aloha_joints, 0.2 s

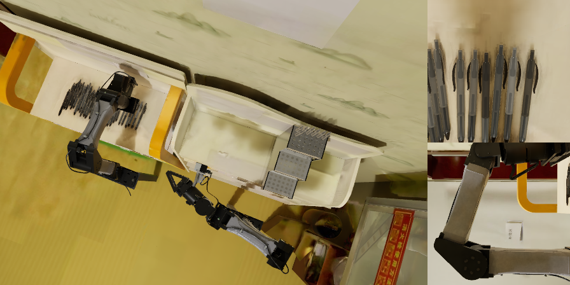R joints 79 51 39 12 11 89, 95 24 336, 38 93 0, 0 0 -100, 45. L joints 6 91 73 -63 0 2, 313 347 128, 15 4 -99, 6 -100 -3, 64. Camera 112 -140 1508, 13 5 -99, 36 -93 0
[0.099, 1.587, 1.282, -1.101, -0.007, 0.041, 0.69, 1.373, 0.888, 0.684, 0.213, 0.197, 1.556, 0.49]

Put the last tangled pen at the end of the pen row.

[0.154, 1.545, 1.354, -1.244, 0.030, 0.128, 0.70, 1.373, 0.888, 0.684, 0.213, 0.197, 1.556, 0.49]
